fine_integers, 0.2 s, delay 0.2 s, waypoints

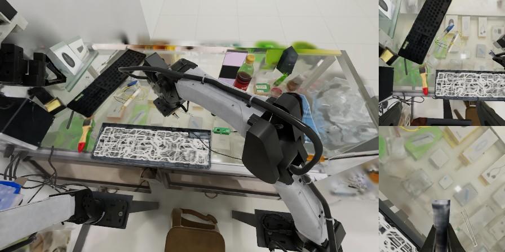R 367 122 61, 26 26 -93, 74 -67 2, 12. L 269 361 308, 47 3 -88, 2 -100 -2, 92. Camera 50 -9 555, 45 8 -89, 10 -99 -4
36713,12153,6096,-27025,-12055,-5216,1194,26912,36129,30839,-30248,-281,-7616,9180

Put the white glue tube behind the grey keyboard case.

37423,14205,3684,-26452,-12428,-5556,716,26916,36129,30846,-30247,-278,-7621,9180
